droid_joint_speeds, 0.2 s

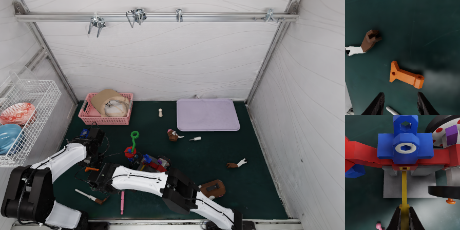R joints 80 138 125 -85 36 104, 202 95 93, 52 -26 -81, -47 -88 -1, 12. L joints -6 87 51 -44 -21 -1, 276 330 67, 18 34 -92, -2 -94 -35, 44. Camera -125 -61 900, 65 -1 -76, -1 -100 0

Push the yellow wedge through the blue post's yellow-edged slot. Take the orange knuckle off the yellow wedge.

[0.00, 0.01, -0.03, 0.02, 0.00, 0.00, 1.00, 0.11, -0.01, 0.07, -0.11, 0.22, 1.41, 0.51]
